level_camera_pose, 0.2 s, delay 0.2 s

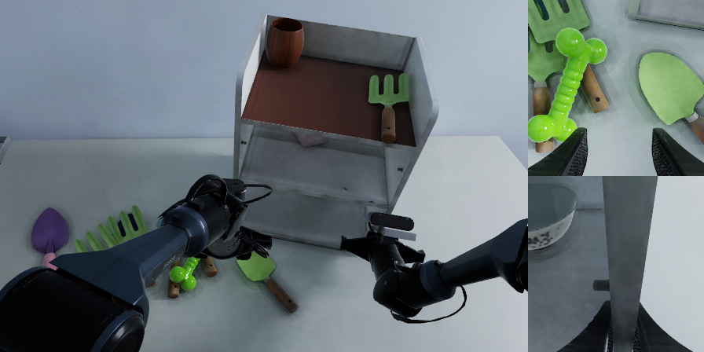R 298 660 504, 15 43 89, 99 -1 -17, 11. L -25 607 407, -1 94 35, 100 0 1, 46. Camera 728, 6 71 70, 100 -8 0
R575665376515543589599499483011 L494652352499594535600500501046

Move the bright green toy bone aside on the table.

R575665376515543589599499483000 L481654355510592537597500474046
